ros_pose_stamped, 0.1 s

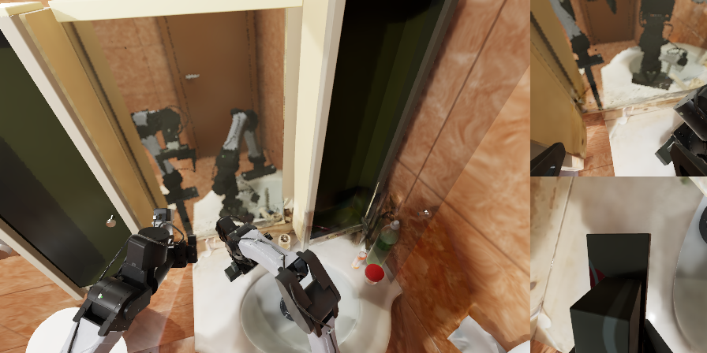R 326 9 71, 22 1 -98, -78 -60 -18, 34. L 280 176 317, 84 1 -54, 0 -100 -1, 92. Camera -69 -60 895, 71 -1 -71, -3 -100 -1
right_pose: {position: {x: 0.3259, y: 0.0089, z: 0.0708}, orientation: {x: -0.889, y: 0.444, z: -0.098, w: 0.053}}
right_gripper: {position: 0.0341}
left_pose: {position: {x: 0.2795, y: 0.1759, z: 0.3165}, orientation: {x: -0.879, y: 0.003, z: -0.477, w: 0.007}}
left_gripper: {position: 0.0920}

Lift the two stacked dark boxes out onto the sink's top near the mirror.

right_pose: {position: {x: 0.3249, y: 0.0122, z: 0.0446}, orientation: {x: -0.888, y: 0.446, z: -0.107, w: 0.039}}
right_gripper: {position: 0.0290}
left_pose: {position: {x: 0.2795, y: 0.1759, z: 0.3167}, orientation: {x: -0.879, y: 0.002, z: -0.478, w: 0.007}}
